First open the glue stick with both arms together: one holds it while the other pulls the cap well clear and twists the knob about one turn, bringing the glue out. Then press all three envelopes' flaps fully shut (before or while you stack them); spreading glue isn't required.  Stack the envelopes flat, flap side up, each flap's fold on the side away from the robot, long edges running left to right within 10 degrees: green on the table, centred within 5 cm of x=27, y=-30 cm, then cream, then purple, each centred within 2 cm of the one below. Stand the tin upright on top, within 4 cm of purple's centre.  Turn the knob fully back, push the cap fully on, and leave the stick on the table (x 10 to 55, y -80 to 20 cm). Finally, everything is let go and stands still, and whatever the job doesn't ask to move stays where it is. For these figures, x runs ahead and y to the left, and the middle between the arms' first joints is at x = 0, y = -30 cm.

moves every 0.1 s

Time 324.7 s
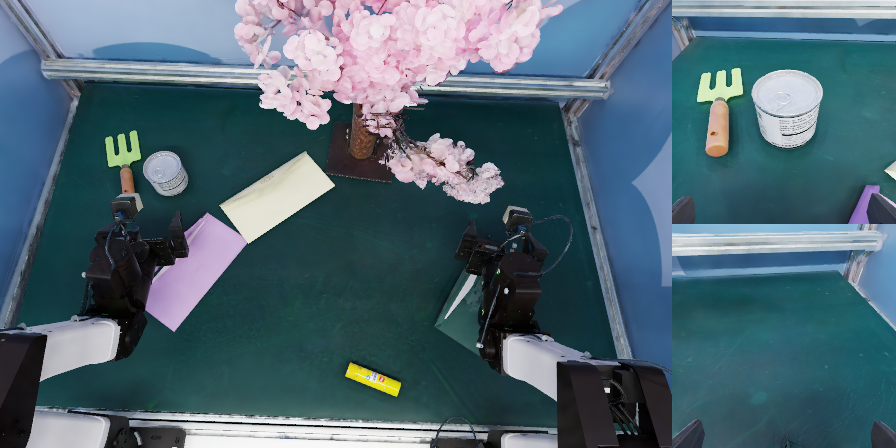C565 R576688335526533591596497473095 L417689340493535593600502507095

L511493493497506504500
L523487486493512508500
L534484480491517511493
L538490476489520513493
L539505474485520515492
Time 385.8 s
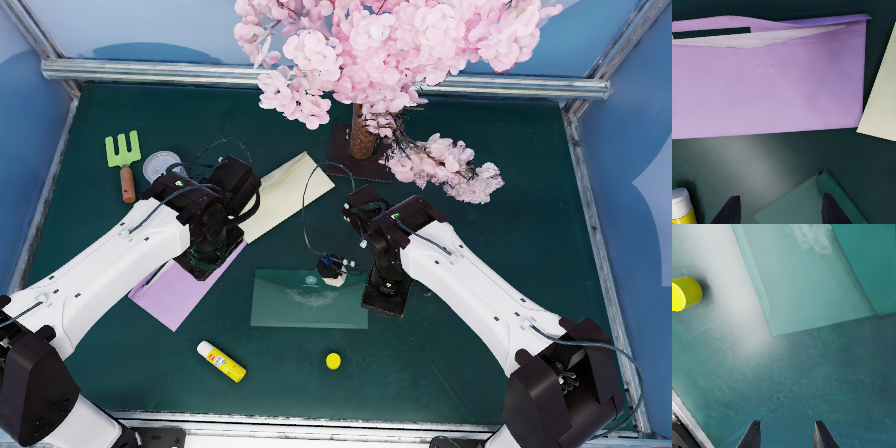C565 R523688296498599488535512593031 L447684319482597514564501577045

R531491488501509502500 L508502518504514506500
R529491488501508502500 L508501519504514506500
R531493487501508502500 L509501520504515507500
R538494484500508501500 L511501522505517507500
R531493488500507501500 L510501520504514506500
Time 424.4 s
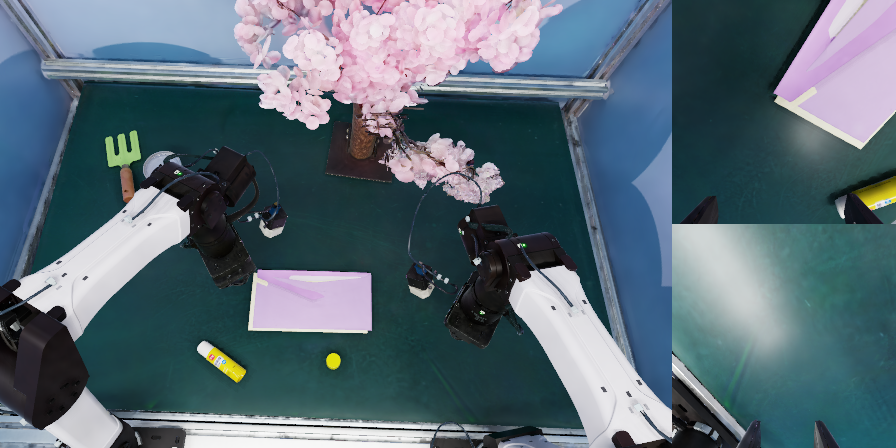C565 R551686286494599490557511582031 L457687314506600494551492415070

L473490520506484499508
L476490525507483499508
L480489525507485499505
L479489531507483499509
L479490536506482498509
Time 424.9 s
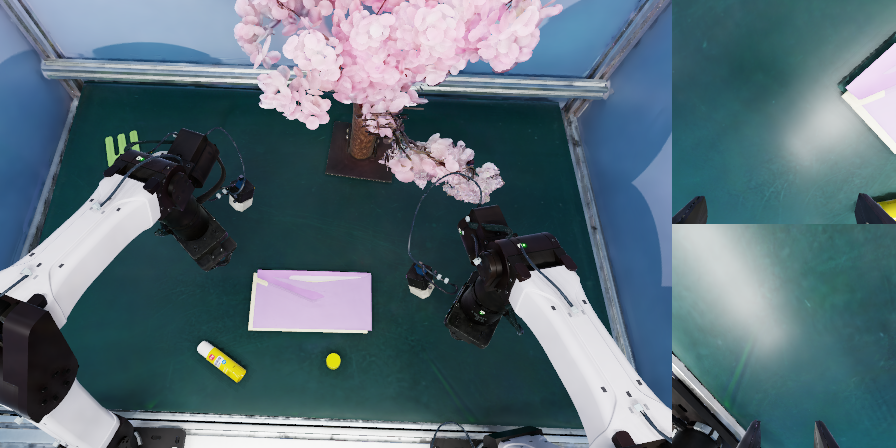C565 R551686286494599490557511582031 L446686325508600502570496429084

L481493535505483499505
L480496535504483499509
L480495535505482499508
L482494533505484499500
L479493534505482499500
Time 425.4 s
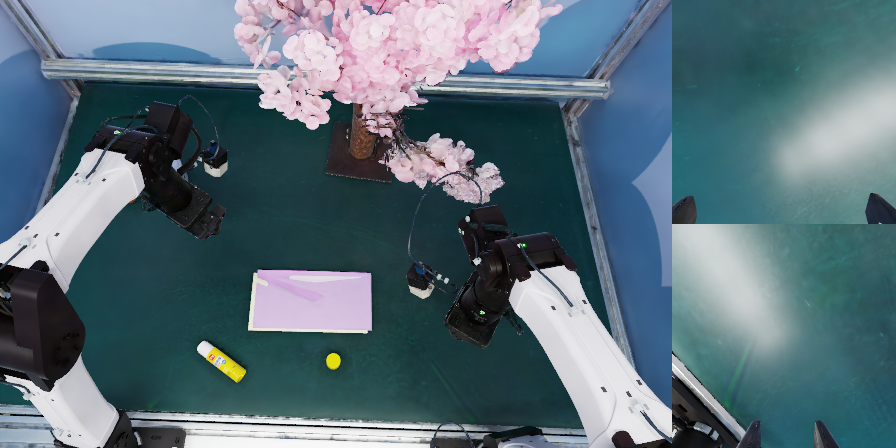C565 R551686286494599490557511582031 L438687339508599508584497446093

L478494536505481499500
L480494534504483499500
L479495534504482500500
L478495535504481500500
L480495531504482500500
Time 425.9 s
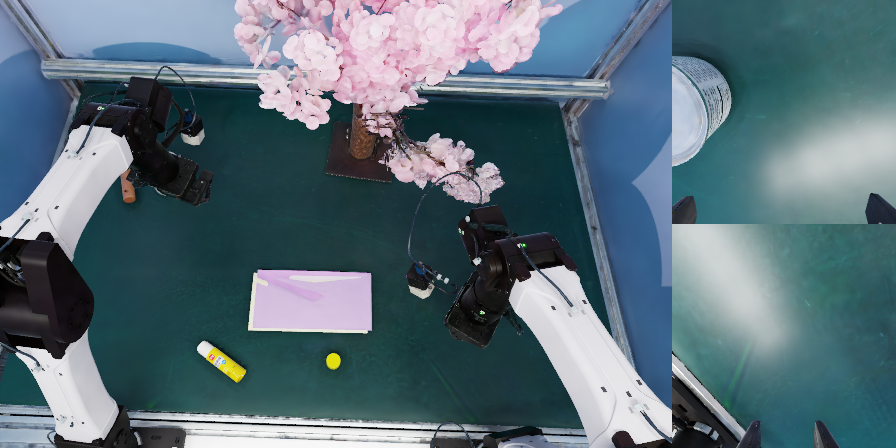C565 R551686286494599490557511582031 L430686354507599516594498465093

L477496530503481499500
L476497527503482499500
L477497526502483500500
L484497516501487500500
L487498511501489500500
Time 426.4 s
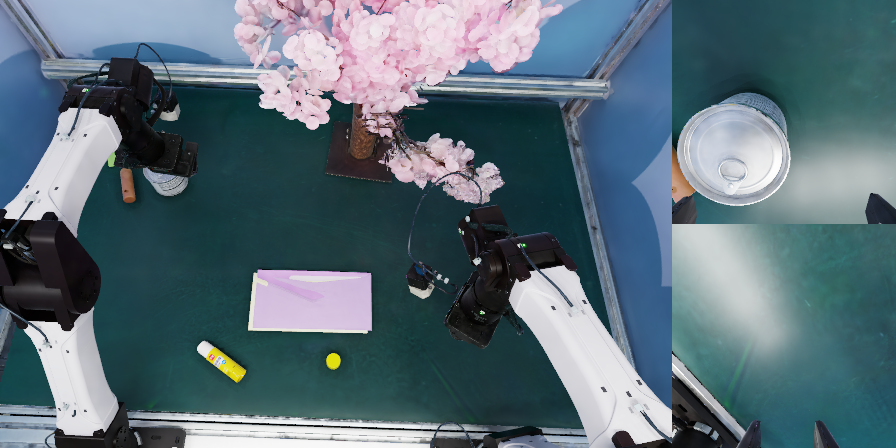C565 R551686286494599490557511582031 L422687365505598521599498484093

L488499508500490500500
L487499510501491500500
L487499510501491500500
L489499507501493501500
L491498507501494501500
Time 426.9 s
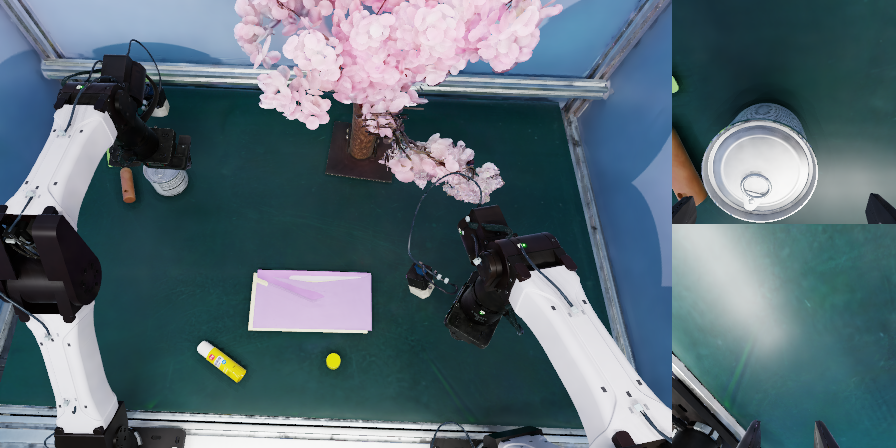C565 R551686286494599490557511582031 L419688369504598522600498493093

L492497507501494501500
L491497508501494501500
L491498507501494501500
L492498504500495501500
L495497501500497501500
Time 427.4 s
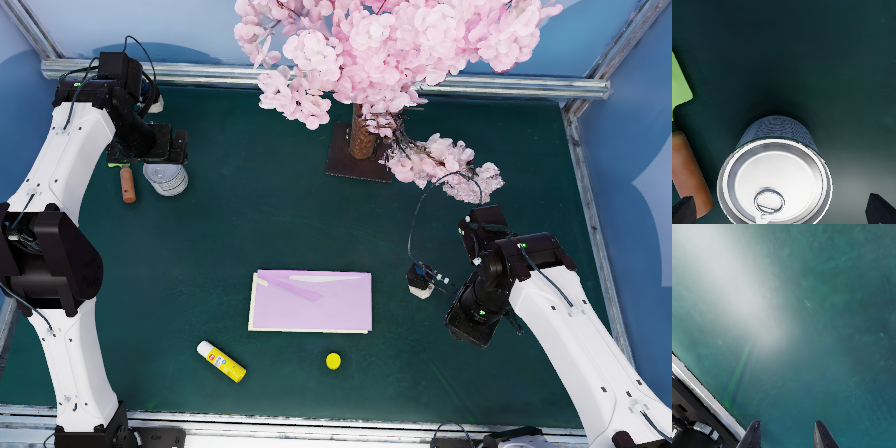C565 R551686286494599490557511582031 L416689371503597523600498498093

L497496501
L498496500
L498496500
L498496500
L498496500
L498496500
L498496500
L499496500
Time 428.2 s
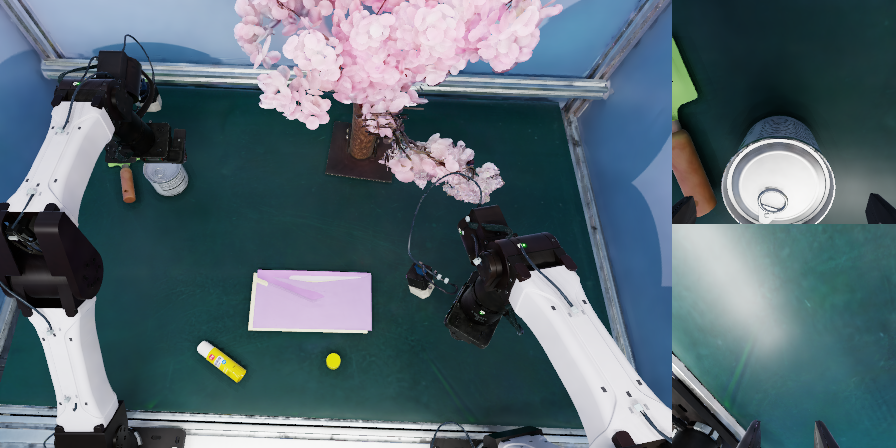C565 R551686286494599490557511582031 L416688371502597523600498499093

L499498500
hold
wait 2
L500513499
L500527497
L500540497
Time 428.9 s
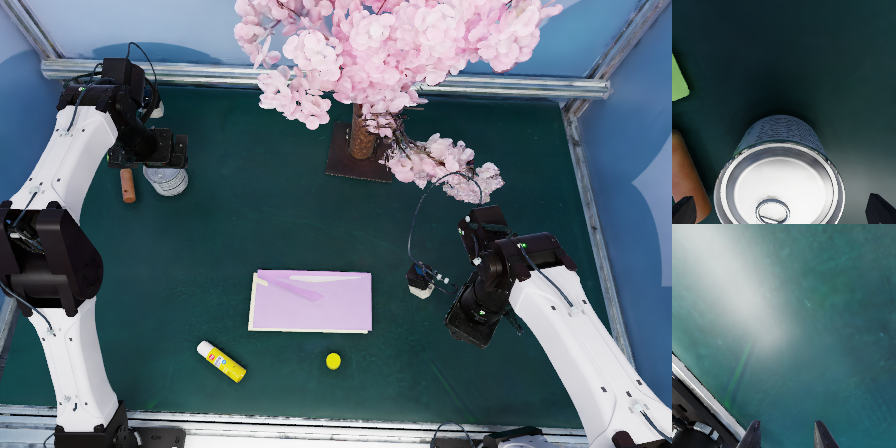C565 R551686286494599490557511582031 L416695370502598520600499500093

L500538500
L500521508506500500500
L500510511507500500500
L500501510506500500468
L500499507505500500468
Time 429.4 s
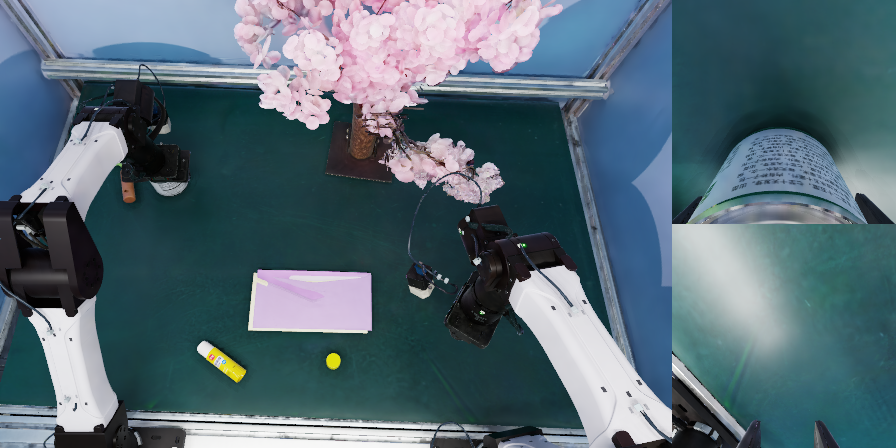C565 R551686286494599490557511582031 L416703370501598521600499500075

L500499503503500500483
L500500502502500499490
L500500502502500500490
L501500502502500500490
L505487498
L509474495
L520468487
L528462479
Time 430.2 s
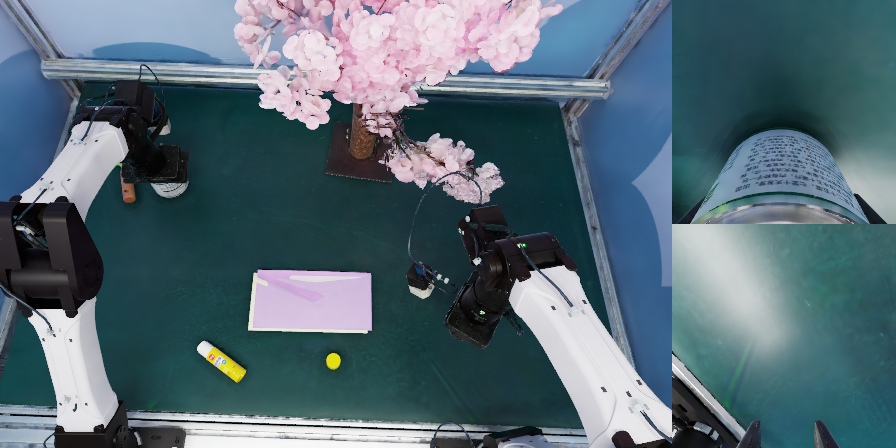C565 R551686286494599490557511582031 L417702368501598519600499501072

L531461479504501499490
L535465477505501499490
L534474476505500499490
L535481473504499500490
L537483475505499500490
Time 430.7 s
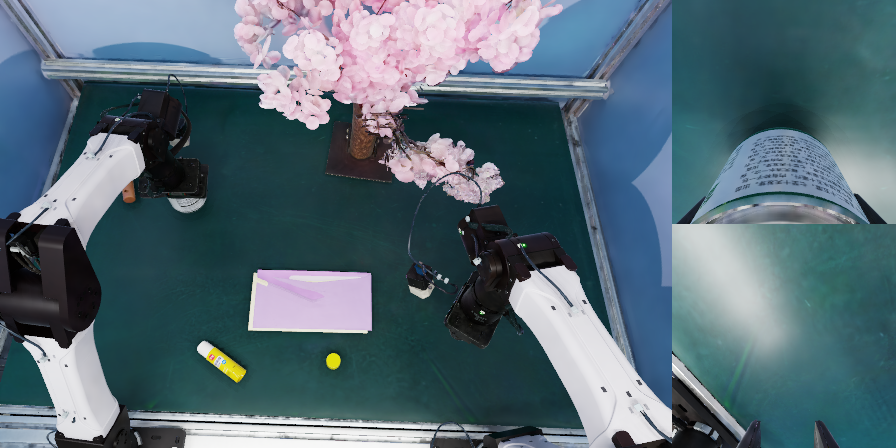C565 R551686286494599490557511582031 L430697356501598517600499499072

L538482478506499500490
L536482478507498499490
L524482487507498499490
L524483486507498499490
L527485484507498499490
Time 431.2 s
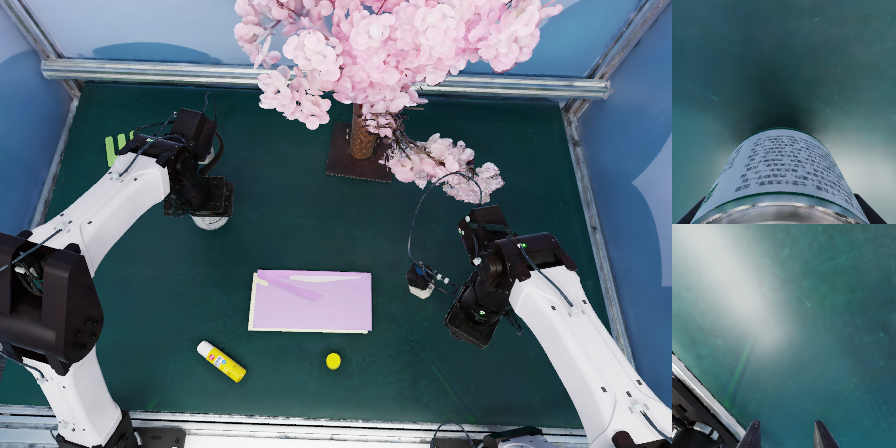C565 R551686286494599490557511582031 L442695346501598518600499500072

L532486477506498500490
L527485484506499499490
L527484485506499499490
L526486483506498499490
L530487476505498499490
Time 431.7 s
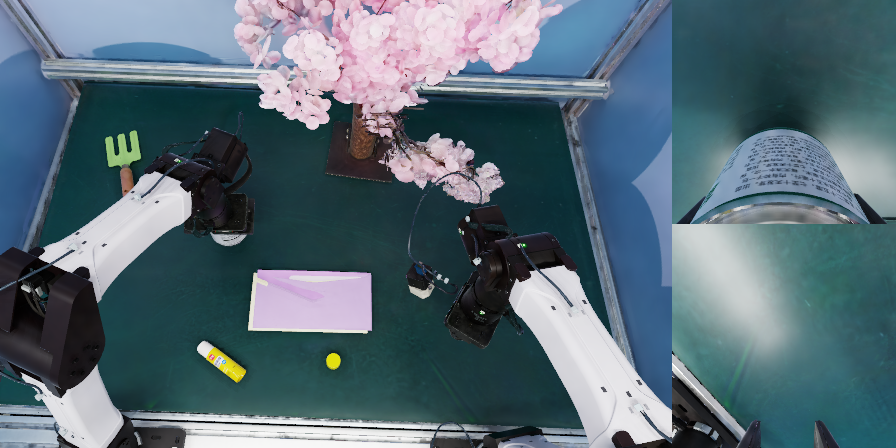C565 R551686286494599490557511582031 L452695337500598519600501500072

L525487482505499499490
L525487482506499498490
L525488480505498499490
L529488475505498499490
L525487481505499499490
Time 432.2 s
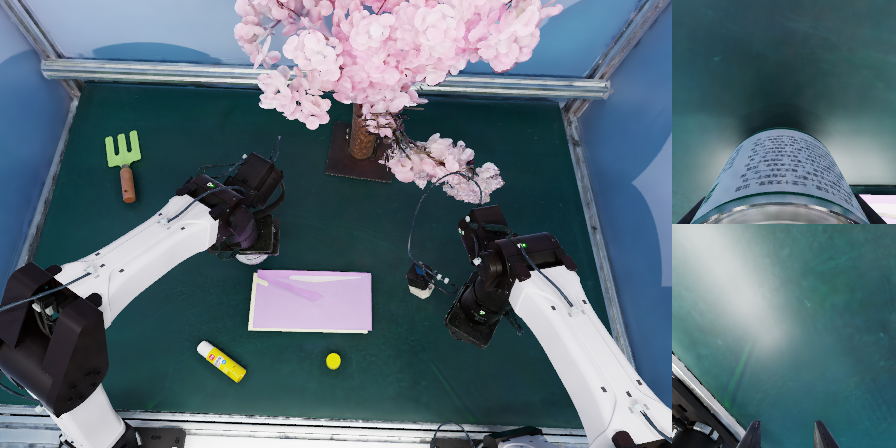C565 R551686286494599490557511582031 L464695328500598520600500498072

L524488479504498499490
L523489478504497499490
L527489473504497499490
L521489478503498499490
L520489478503498499490
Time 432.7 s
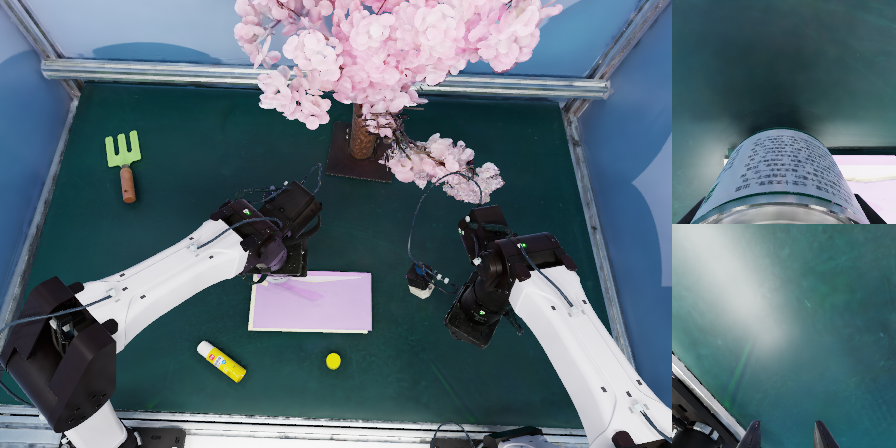C565 R551686286494599490557511582031 L476694319501598521600499498072

L520489478503497499490
L523489476503498500490
L522488478503499499490
L519488484503498499490
L515488490503497499490
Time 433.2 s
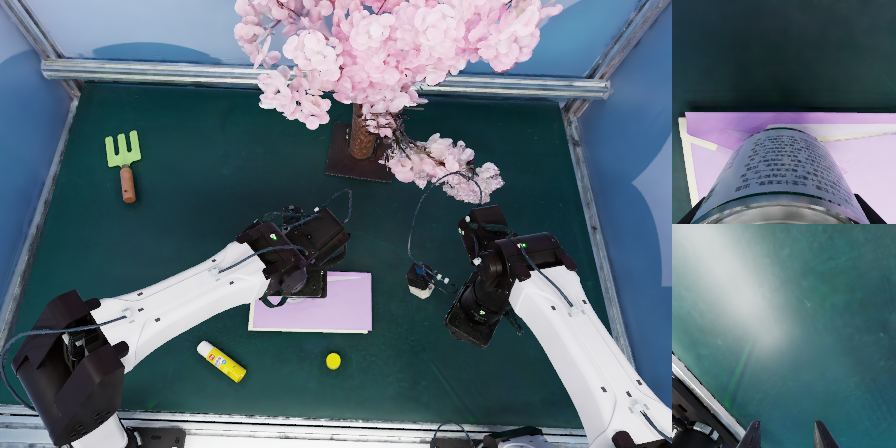C565 R551686286494599490557511582031 L484694311501598521600499499072

L513489492504498500490
L511492492503499500490
L509496491
L507496493
L507496495
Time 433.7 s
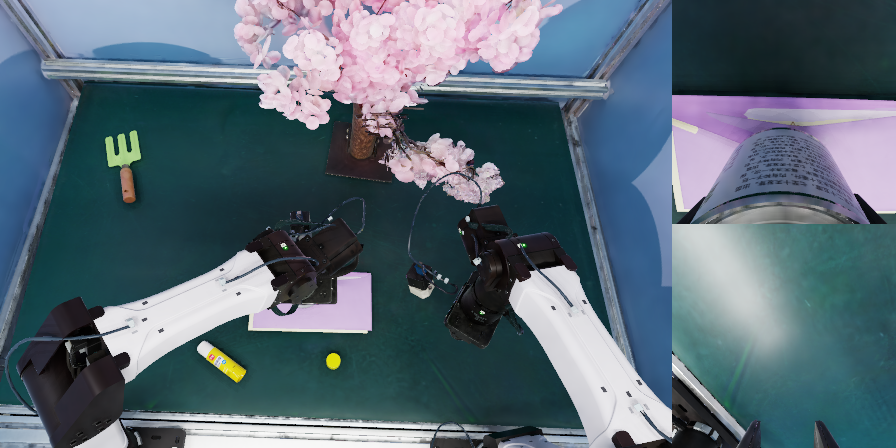C565 R551686286494599490557511582031 L488692308502597523600498500072

L507497495
L507497494
L506497495
L503497497
L501497499
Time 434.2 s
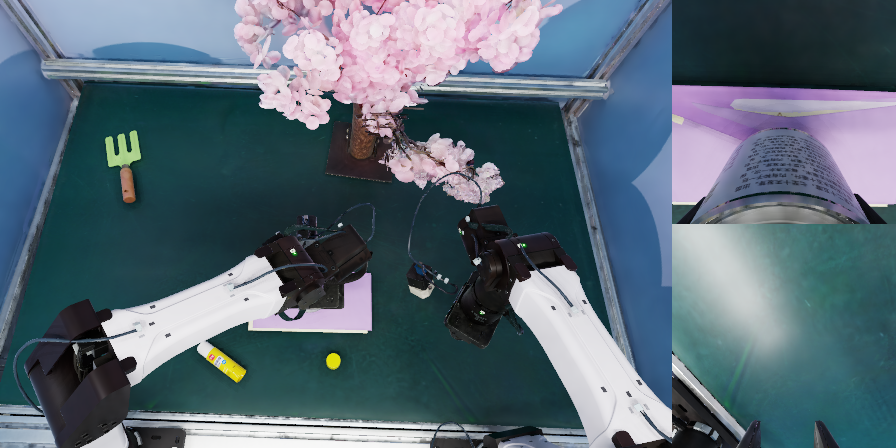C565 R551686286494599490557511582031 L490692306502597523600498501072

L500497500
L500497500
L500497500
L500497500
L500497500
L500497500
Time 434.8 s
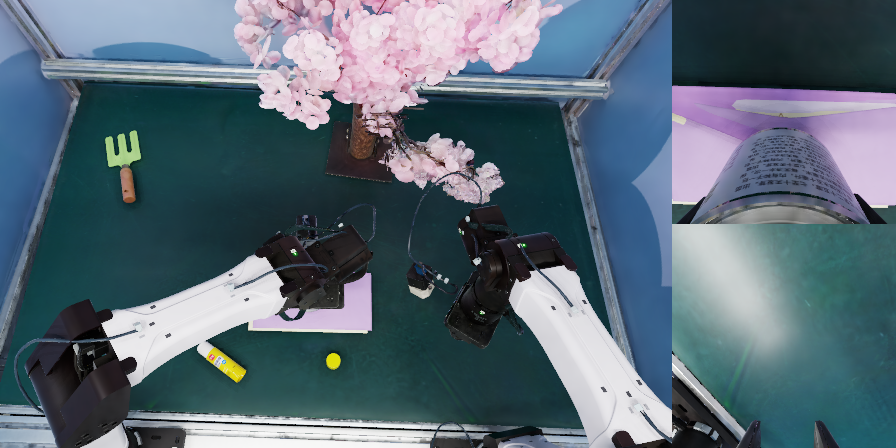C565 R551686286494599490557511582031 L490692306501597524600498501072

hold
hold
hold
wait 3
L503509502
L505518504
